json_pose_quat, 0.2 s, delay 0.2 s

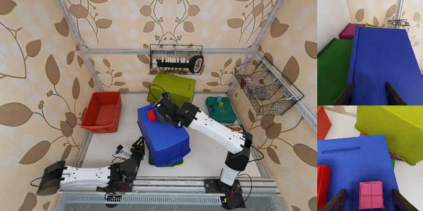R 293 17 298, 67 15 -73, 28 -96 5, 67. L 190 153 182, 98 -20 -5, 3 -7 100, 46. Camera -146 47 888, 65 2 -76, 1 -100 -1
{"right": {"position": [0.293, 0.017, 0.298], "rotation": [0.027, -0.918, -0.139, -0.370], "gripper": 0.067}, "left": {"position": [0.190, 0.153, 0.182], "rotation": [0.519, 0.574, 0.440, 0.455], "gripper": 0.046}}

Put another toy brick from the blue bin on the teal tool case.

{"right": {"position": [0.297, 0.017, 0.293], "rotation": [0.052, -0.913, -0.140, -0.381], "gripper": 0.068}, "left": {"position": [0.190, 0.153, 0.181], "rotation": [0.518, 0.575, 0.440, 0.455], "gripper": 0.047}}
